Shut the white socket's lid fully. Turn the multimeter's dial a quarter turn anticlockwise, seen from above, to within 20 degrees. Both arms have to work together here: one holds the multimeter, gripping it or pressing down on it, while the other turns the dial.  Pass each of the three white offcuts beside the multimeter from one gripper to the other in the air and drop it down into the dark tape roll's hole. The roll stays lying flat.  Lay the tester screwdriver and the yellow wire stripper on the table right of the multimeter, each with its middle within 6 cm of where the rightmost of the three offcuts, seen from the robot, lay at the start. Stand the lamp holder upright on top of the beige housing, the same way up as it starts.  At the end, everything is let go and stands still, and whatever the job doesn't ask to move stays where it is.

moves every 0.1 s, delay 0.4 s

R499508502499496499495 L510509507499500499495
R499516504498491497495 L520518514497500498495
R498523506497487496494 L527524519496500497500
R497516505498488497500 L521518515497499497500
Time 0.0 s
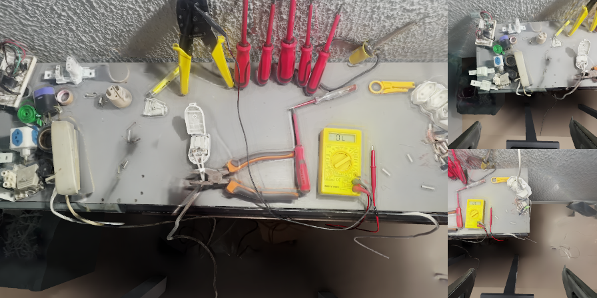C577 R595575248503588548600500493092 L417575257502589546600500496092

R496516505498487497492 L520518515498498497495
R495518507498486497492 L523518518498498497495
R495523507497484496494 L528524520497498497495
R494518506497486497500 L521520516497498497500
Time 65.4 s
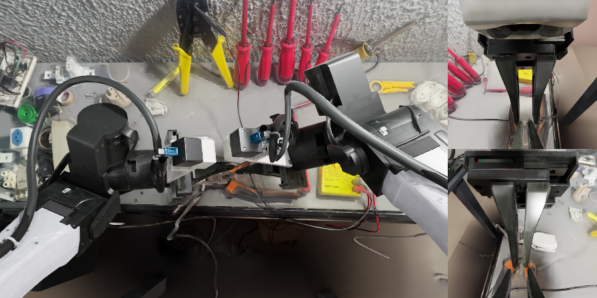C577 R499622271420559490489502599015 L497619272594531511513498401004

R538494521507510488505 L468475514514498508500
R542498528508510487505 L464481515511498510500
R544501529508510486500 L460487516510498512500
R545503531509510485505 L458489519511499512500
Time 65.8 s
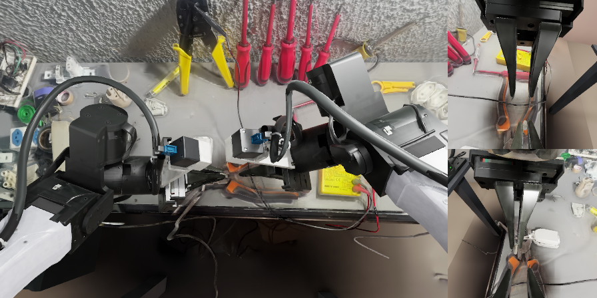C577 R501622270422562490491505599015 L491623269591541507515485402004

R545505531508509485505 L458490519512500512500
R546506532507509484500 L457493520511500512500
R536508525506507487500 L469497515510500509500
R536514525504507487505 L468501515508500510500
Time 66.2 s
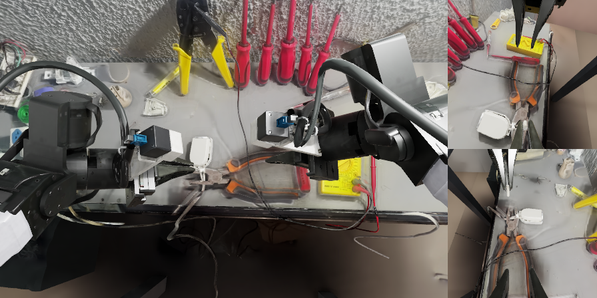C577 R512620277428570500501501600020 L479621271585552510520486403004

R539519525502508486505 L464505513503500512500
R545520530503509485500 L456505517503499513500
R538522524501508487500 L467504516505500510500
R539524523500508486505 L467505514504500511500
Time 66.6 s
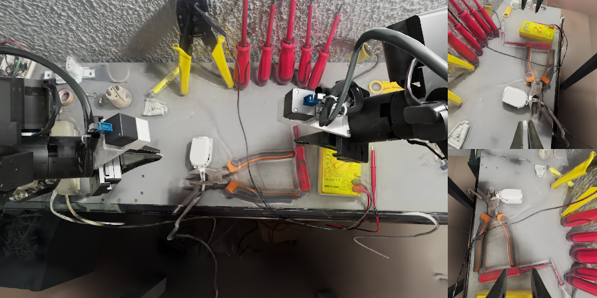C577 R522618285437577510508494599025 L467619275578560514523493403004

R540523524500508485505 L463505513502500512500
R547523528501509484500 L455506516502498513500
R540522523501508487500 L465505513503499511500
R541523522500508486505 L466506511502500511500
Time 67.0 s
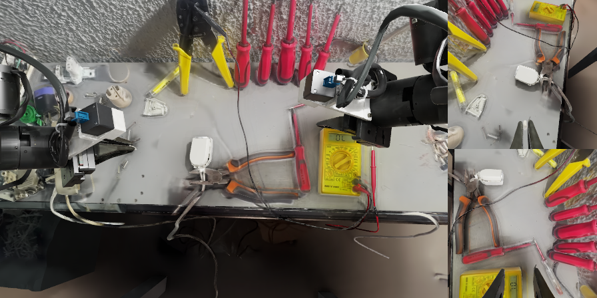C577 R532618292445582518515488598030 L456619279571569516526495403004

R542522524500508486505 L463506511500500512500
R547523527501509484500 L454507515500498513500
R541523521500508487500 L464506512501499511500
R542524520499508486505 L464507510500499511500
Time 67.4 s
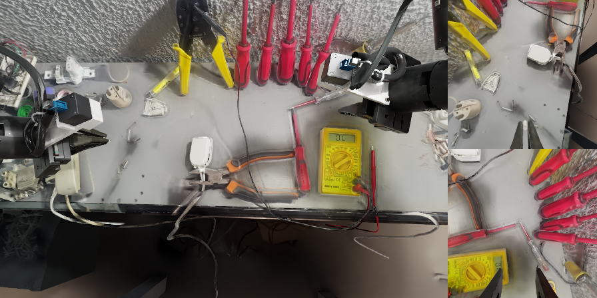C577 R541619298455586524521484596034 L444620282563576517528498404004

R543524522499508486505 L462508509499499512500
R548525526499509485500 L455510512499498514500
R549531523497509486500 L453516510498497516500
R545535520496507487500 L457519508498498516500
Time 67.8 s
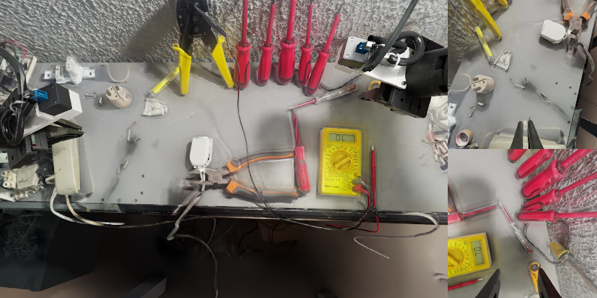C577 R551620305465589530526478594039 L433621286554583518531500405004

R539537515495506489500 L461520505497498515500
R529532510496504491500 L472515503498499511500
R524530506495503493500 L476513503499499509500
R522529505495502495500 L479512504500499508500
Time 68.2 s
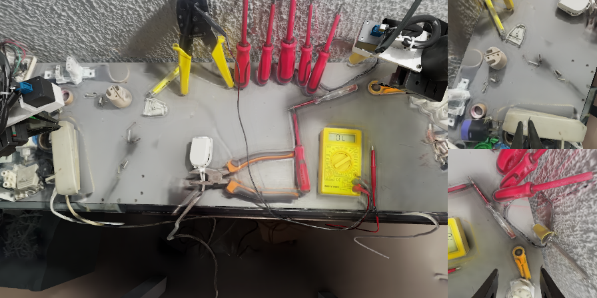C577 R561623313476591533530474592042 L420624289542589518534503406004

R521530505495502495500 L479512504500498508500
R521531503494502496500 L481512503499498507500
R519529502494501496500 L483512501498499506500
R517527502495501496500 L485512501498499505500
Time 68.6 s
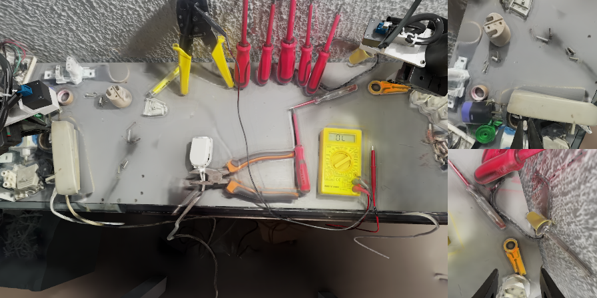C577 R566628316481593532531475591042 L413628289532593516535504406004

R516526502496501496500 L485510502499499505500
R516526501495501496500 L486508503500499505500
R517526501495501496500 L486508503500499505500
R516525501496502496500 L489508502500499504500
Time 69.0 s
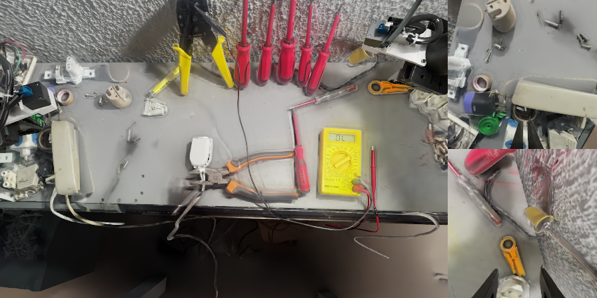C577 R568631317482594530532477592042 L409631290526595515536505407004

R515523500496502497500 L491507502
R514521499496502497500 L493506500
R513521500496502497500 L494506500
R513521499496502497500 L495506500
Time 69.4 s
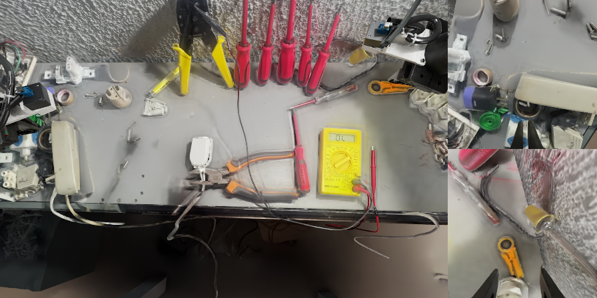C577 R569633318482594529531478592042 L406632290522596515536506407004

R513521499496501497500 L495506500
R512519498496501497500 L496505499
R508513499497501497500 L497504499
R504504500 L499503499
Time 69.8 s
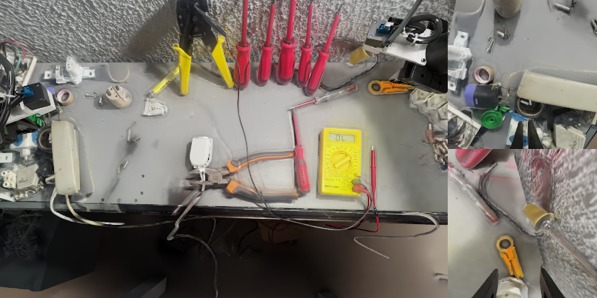C577 R570634318482594528531478592042 L405632290521597516537507407004

R500498501 L500502499
R499496501
R499498499
R498498499
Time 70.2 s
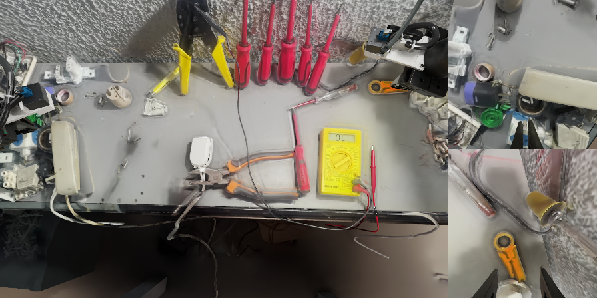C577 R573639318485596525532481593042 L404633291520597516537507407004

R498498499
R498498499
R499498499
R499498499
R499498499
R500498499
hold
R499503498499495501500 L501510498497500499500
R498507497498491503500 L502520497494500498500
R496511498499487504500 L502525496493500497500
R496516502499486506500 L502524495493500497500
R497527499496490505500 L501512497496500498500
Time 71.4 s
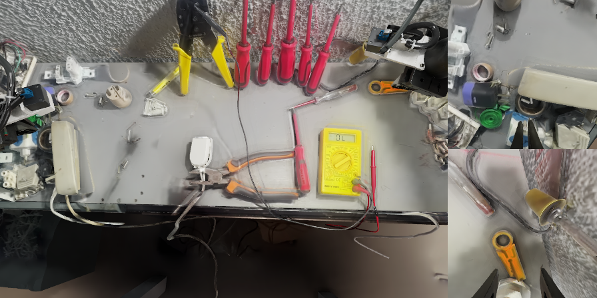C577 R573639318486596525532481593042 L404634290520597515537507407004

R498535499495494505500 L501504499
R498532498495497504500
R498526499496498504500 L501499500
R499518500498499503500 L501498500500500500514
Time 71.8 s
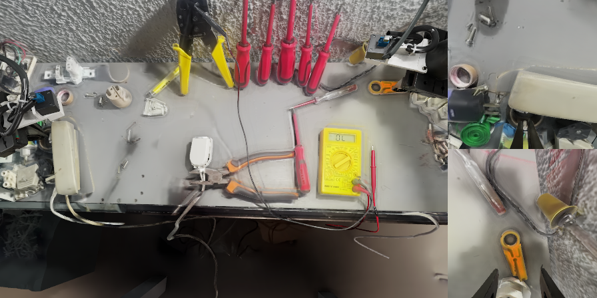C577 R573640317482596521522483596042 L404642289522597508537499407004

R499513501499500503500 L502499500500500500509
R499510500499500503500
R499507500
R500506501
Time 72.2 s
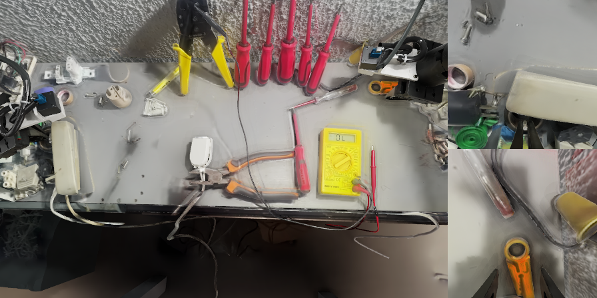C577 R572647315480597516518488598042 L404642289522597507537498407006

R499505500
R499505500
R499505500
R500505500
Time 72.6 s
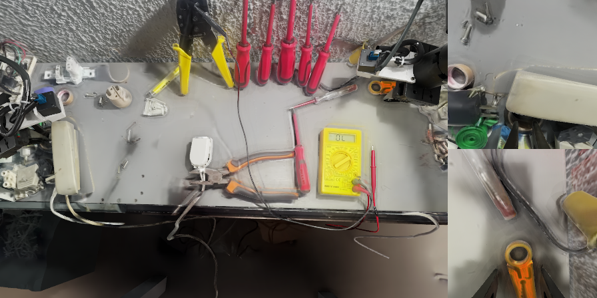C577 R572649315480597515518489598042 L404642289522597507537498407013

R499505500499499500495 L500490502503500500500
R500505500499500500495 L499481503505500501500
R500504501499500500492 L499466505509500502500
R500504500499500500492 L499452507514500504500
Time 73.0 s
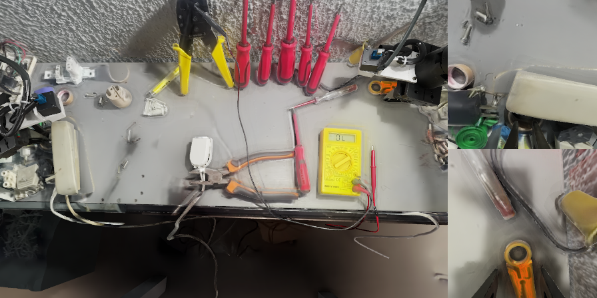C577 R572649315478596515519489598042 L404642289522597507537498407013

R500504500499500500492 L499448508515500504500
R500503500499500499492 L512455510511497499500
R500503499499500499492 L525467513506493494500
R500503499499500499492 L531473516504491492500
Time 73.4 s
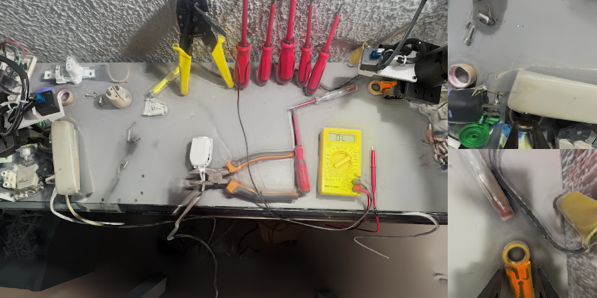C577 R572649316477596515518489598033 L404640289522597509537501407013

R500502499499500499492 L539476523506489490527
R500500499500500499495 L542482526506488488527
R500499499500500499495 L538485525505488488513
R497496498500500499506 L538493525504487487523
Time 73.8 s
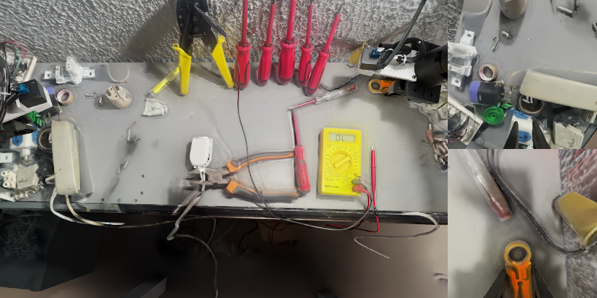C577 R572649316477596516518488598027 L407630291521596518540508409013

R494494497500500499500 L538500527504487487523
R494493497 L535506522502488488511
R490489497501500499500 L536517516498487485500
R487484496502501499500 L536524514497486484500
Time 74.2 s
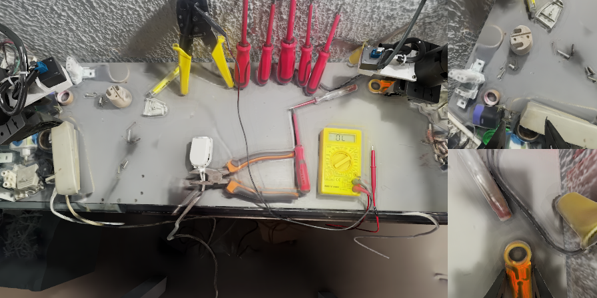C577 R572649316477596516518488598027 L418628297527593523550507414045

R487484496 L528520509497489487500
R483479493503500500500 L519513501495493491500
R482473493504500500500 L511505500497496494500
R484465486505500500500 L507502501499498496500
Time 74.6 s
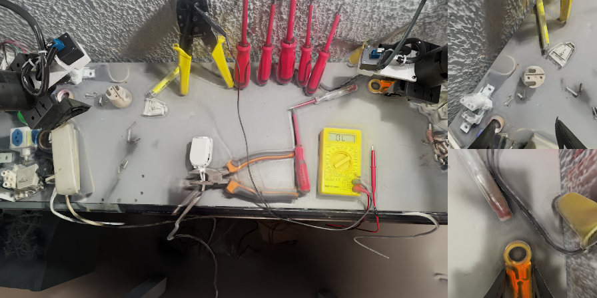C577 R572649316477596516519488597027 L427629306533588534560508421062

R487457482508501500500 L506502501499499497500
R492447477510501500500 L506502500
R495438475513501500500 L506502500
R502442471511499500500 L505502501
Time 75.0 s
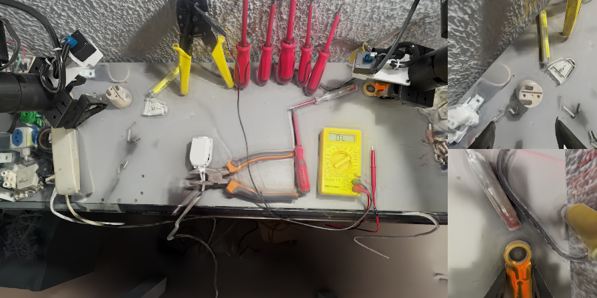C577 R569649314478596517518487598026 L432633307537586534567501425062

R507452465508497500500 L504502500
R510465467505495500500 L502501500
R513471465504493500500
R516471464505493500500
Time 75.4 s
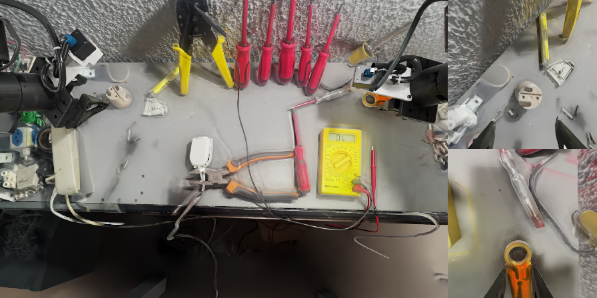C577 R567642306478595521517483597026 L433633307538586534567499426062

R513469467506493500500
R511472468507491500500
R511478467507490501500
R509482472506491501500
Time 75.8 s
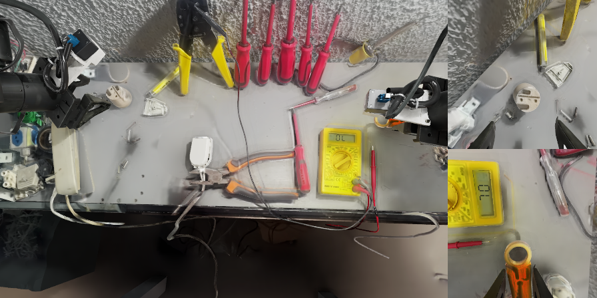C577 R570638293478596518513485598026 L433633307539586534567498426062

R508489478506492501500
R504493483506492501500
R503495483506492501500
R502491489506494501500
